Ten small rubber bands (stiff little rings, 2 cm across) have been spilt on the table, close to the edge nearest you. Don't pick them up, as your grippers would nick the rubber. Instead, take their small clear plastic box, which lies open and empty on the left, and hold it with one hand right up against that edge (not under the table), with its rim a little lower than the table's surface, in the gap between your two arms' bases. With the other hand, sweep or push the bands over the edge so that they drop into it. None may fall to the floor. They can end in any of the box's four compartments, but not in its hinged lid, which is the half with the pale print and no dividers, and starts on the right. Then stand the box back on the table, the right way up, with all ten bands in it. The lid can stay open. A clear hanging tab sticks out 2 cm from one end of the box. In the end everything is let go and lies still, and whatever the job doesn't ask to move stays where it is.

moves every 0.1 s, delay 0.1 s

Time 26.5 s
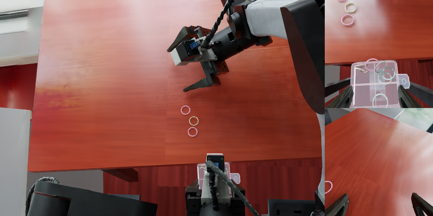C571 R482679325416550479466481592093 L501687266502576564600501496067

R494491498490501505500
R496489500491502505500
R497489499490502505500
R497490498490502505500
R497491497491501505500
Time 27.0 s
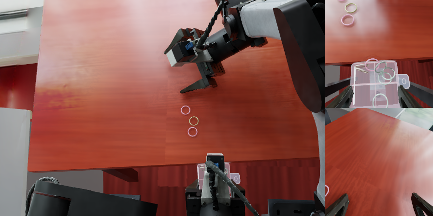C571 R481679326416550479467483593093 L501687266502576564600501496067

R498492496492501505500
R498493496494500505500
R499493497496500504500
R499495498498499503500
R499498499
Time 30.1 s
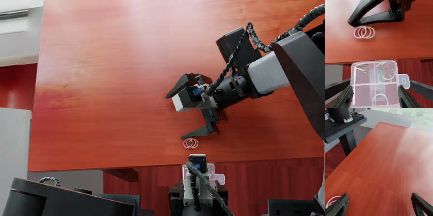C571 R481681300412541475468490594093 L493687266502577564600501496067

R501503501503501497500
R501504501
R502504501
R501503500
R501503500
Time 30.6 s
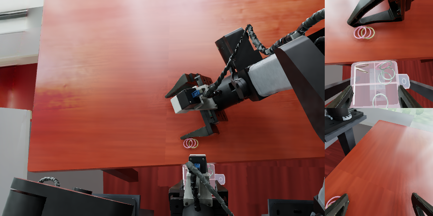C571 R481680300413542476468489594093 L493687266502577564600501496067

R501503500
R501503500
R502504494
R502505488
R502506482
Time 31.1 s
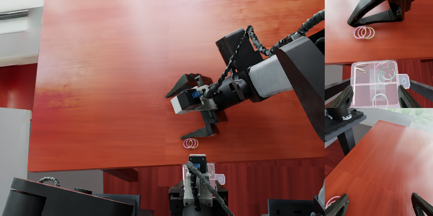C571 R481680299412542477469485594093 L493687266502577564600501496067

R502507477
R503507474497500497500
R503508473495499497500
R504508473495499497500
R504508473495500497500
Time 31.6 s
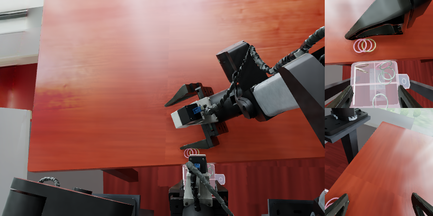C571 R480680293412543479469482593093 L493687266502577564600501496067

R505507471494500497500
R505507470494500497500
R504505476493499497500
R504503483494499497500
R503499495495499497500
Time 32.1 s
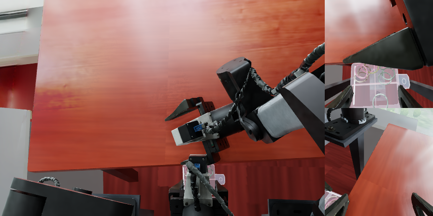C571 R481680286412543479469483593093 L493687266502577564600501496067

R503493504495500498500
R506489521495504497500
R508483537495508497500
R520475549496512497500
R530468549496513498500
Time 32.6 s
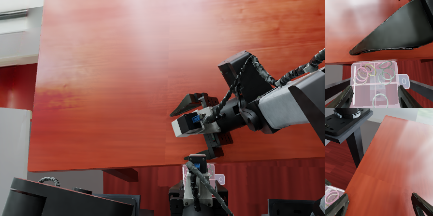C571 R485680294415550485476489597093 L493687266502577564600501496067

R540464538494513498500
R545462528493512499500
R549462520492512499500
R550461516492512499500
R551460512493513499500
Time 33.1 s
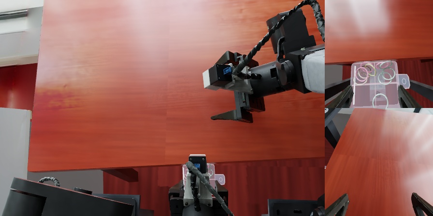C571 R505670310419558503499493600093 L493687266502577564600501496067

R551459509493513500500
R552459506493513500500
R551458506493513501500
R547460504494512501500
R543461502495511502500
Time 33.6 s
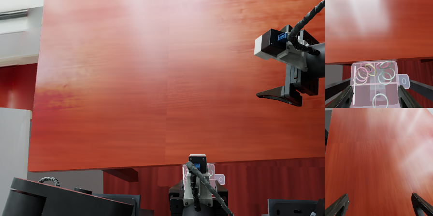C571 R529659316426565517521498598093 L493687266502577564600501496067

R534465499496509503500
R528467499497508503500
R513473498499505505500
R503477498500502506500
R496480499501501507500
